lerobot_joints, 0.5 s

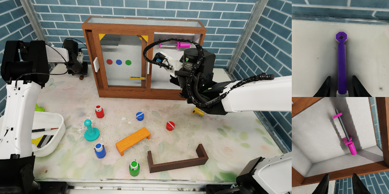R joints 38 78 38 31 40 -61, 375 -150 245, 99 -4 -13, 10 -40 91, 38. L joints 4 148 117 -19 -1 -1, 633 353 14, 63 6 -77, 11 -99 0, 38. Camera -118 -12 522, 74 -2 -68, 1 -100 3
{"right_j1.pos": 37.6, "right_j2.pos": 78.0, "right_j3.pos": 37.9, "right_j4.pos": 31.1, "right_j5.pos": 39.5, "right_j6.pos": -60.7, "right_grip.pos": 40, "left_j1.pos": 4.4, "left_j2.pos": 147.7, "left_j3.pos": 116.8, "left_j4.pos": -19.2, "left_j5.pos": -1.2, "left_j6.pos": -1.5, "left_grip.pos": 40}

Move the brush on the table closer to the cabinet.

{"right_j1.pos": 29.2, "right_j2.pos": 83.9, "right_j3.pos": 40.0, "right_j4.pos": 41.8, "right_j5.pos": 29.8, "right_j6.pos": -85.2, "right_grip.pos": 41, "left_j1.pos": 4.4, "left_j2.pos": 147.7, "left_j3.pos": 116.8, "left_j4.pos": -19.5, "left_j5.pos": -1.2, "left_j6.pos": -1.5, "left_grip.pos": 39}
